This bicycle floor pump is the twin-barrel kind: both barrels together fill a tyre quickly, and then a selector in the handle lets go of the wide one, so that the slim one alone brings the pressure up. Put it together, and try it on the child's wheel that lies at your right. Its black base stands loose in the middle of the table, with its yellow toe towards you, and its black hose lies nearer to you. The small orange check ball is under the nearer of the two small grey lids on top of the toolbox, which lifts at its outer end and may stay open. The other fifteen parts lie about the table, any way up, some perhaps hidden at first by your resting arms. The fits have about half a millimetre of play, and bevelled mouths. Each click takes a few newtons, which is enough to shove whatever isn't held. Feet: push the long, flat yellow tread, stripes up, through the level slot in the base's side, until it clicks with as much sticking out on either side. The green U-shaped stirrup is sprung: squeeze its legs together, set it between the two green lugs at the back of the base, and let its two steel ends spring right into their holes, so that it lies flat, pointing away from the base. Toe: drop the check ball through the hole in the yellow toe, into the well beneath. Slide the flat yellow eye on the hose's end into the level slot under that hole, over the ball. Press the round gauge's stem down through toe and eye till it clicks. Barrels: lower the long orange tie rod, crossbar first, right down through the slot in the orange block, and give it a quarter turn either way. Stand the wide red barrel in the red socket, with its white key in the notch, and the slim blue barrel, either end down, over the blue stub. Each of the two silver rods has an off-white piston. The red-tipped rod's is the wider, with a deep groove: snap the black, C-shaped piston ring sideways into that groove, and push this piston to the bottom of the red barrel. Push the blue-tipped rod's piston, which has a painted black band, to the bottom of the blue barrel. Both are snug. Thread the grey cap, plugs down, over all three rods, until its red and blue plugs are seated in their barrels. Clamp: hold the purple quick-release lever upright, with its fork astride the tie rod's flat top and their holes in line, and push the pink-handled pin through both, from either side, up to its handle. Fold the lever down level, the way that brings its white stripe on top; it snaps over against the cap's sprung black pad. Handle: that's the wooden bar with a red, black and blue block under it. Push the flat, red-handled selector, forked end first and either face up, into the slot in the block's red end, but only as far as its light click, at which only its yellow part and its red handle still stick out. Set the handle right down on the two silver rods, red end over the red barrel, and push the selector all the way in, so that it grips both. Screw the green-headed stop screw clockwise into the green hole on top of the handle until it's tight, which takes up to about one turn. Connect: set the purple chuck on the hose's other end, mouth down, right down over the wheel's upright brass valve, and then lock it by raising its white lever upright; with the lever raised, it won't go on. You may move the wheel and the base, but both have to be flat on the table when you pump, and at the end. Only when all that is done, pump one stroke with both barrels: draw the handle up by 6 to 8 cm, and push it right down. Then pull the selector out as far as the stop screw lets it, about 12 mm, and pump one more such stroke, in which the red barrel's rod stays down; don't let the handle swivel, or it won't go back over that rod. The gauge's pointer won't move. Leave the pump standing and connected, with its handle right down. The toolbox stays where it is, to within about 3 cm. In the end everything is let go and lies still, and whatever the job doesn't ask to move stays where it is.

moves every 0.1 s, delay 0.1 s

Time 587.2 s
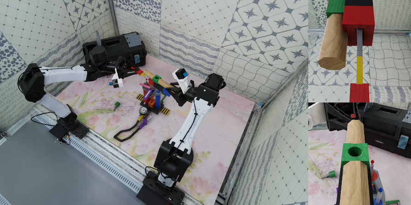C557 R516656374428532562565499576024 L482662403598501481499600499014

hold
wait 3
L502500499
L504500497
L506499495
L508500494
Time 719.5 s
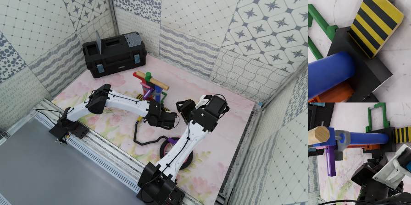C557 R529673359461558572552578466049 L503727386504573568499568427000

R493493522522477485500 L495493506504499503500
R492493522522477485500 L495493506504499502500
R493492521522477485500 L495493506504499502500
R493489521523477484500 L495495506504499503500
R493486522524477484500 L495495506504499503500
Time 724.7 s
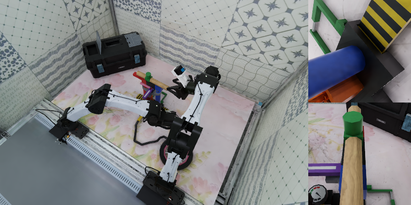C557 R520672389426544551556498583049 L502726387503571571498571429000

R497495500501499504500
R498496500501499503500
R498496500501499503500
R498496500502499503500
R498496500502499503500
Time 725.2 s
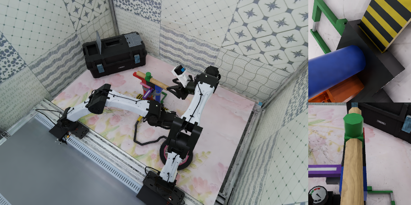C557 R520672389425543551556498583049 L502726387502570571498571430000

R498496500501499503500
R498497500501499503500
R498497500501499503500
R491501506 L501506505
R484507511501500502500 L502512509
R477512516 L502518512
R477511516 L502520513
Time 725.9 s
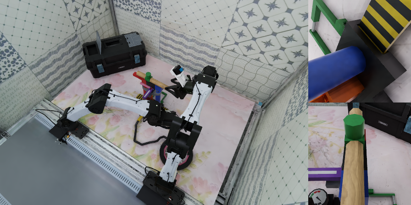C557 R516676392423543548554502584049 L501728389502570571497571430000

R486500513503502499500 L503516508
R491495512505503498500 L504513504
R493494510505503497500 L503513502
R493495507504503498500 L502513502
R493496506503502498500 L501514501
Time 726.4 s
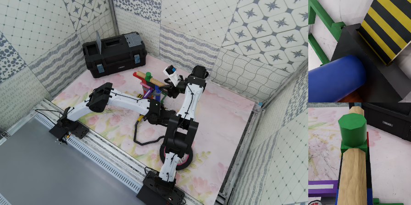C557 R510680396423542548554503584049 L502731391502570571498571430000

R494495505503502498500 L501514502
R495494504504502498500 L500515502
R494495504504502498500 L499514502
R494496503504502498500 L500512502
R494494504504501498500 L500510501
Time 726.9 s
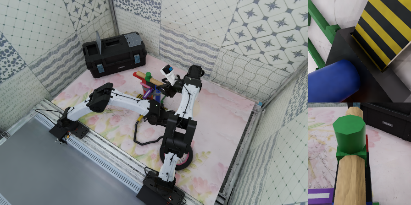C557 R507682398424543549555503583049 L502733392502570571498571430000

R497492502504501498500 L499509501
R499491501504501498500 L499509501
R501491500504502498500 L499509501
R501491500504501499500 L499508501
R501491499504501499500 L499508501
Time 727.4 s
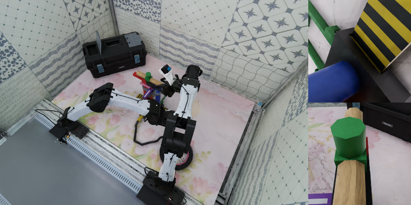C557 R506682399424543549556502583049 L502733392503570571498571430000

R500491499503501499500 L499507500
R500492499503501499500 L499506500
R500492498503501499500 L499506500
R500492498504501498500 L499506500
R500492498504501498500 L499506500
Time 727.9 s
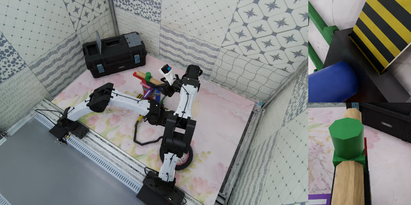C557 R506682400424543550556503583049 L502733392503570571498571430000

R500492498504501498500 L499506500
R500491498504500499500 L499505500
R500490498504500499500 L500504500
R500490498504500499500
R500490498504500499500
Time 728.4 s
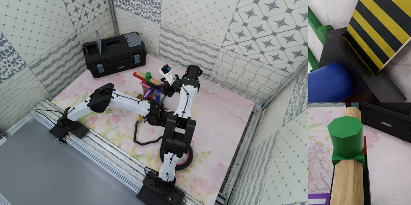C557 R506682400424543550556503583049 L502735392502570571497571430000

R500490498503500499500
R500490498503500499500
R500491498503500499500
R500490498503500499500
R500490498503501499500
R500490498503501499500
R500491498503500499500
R500492498503500499500
R500493499503500499500
R500493499503500499500
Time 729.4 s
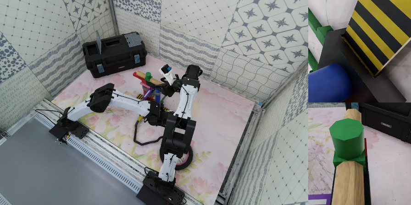C557 R506682399425543550556502583049 L502735392502570571497571430000

R500493499503500499500
R500493498503500499500 L500502501
R499493498503500499500 L500504501
R499493498503500499500 L498510499498500501500
R499493498503500499500 L495516496496500503500
R499493498503500499500 L492521493494500505500
R499493498503500499500 L490526490492500506500
R499494498 L490526491492500506500
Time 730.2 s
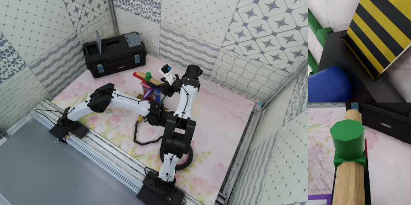C557 R506681399425542550556501583049 L502735392503570571498571430000

R500497499 L488531489491500507500
L487534488490500508500
L486537487489500509500
L486537487488499509500
L485539486488499509500
L484542485487499510500
L484544484486499510500
L483547482485499510500
L482548482485499511500
L482548482485499511500
L482548482485499511500
L482548482485499511500
L482548482485499511500
L482548482485499511500
L482548482485499511500
L482548482485499511500
L482548482485499511500
R500501500500500500460 L482548482485499511500
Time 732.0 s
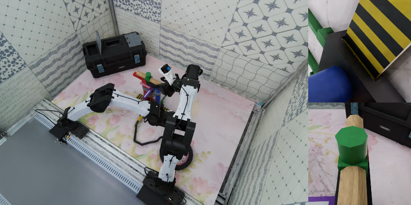C557 R506680399425542551556499583049 L502735392503570571498571430000

R500500500500500500460 L482548482485499511500
R500500500500500500469 L482548482485499511500
R500500500500501500477 L482548482485499511500
R500500500500501500477 L482548482485499511500
R500500500500500500477 L482548482485499511500
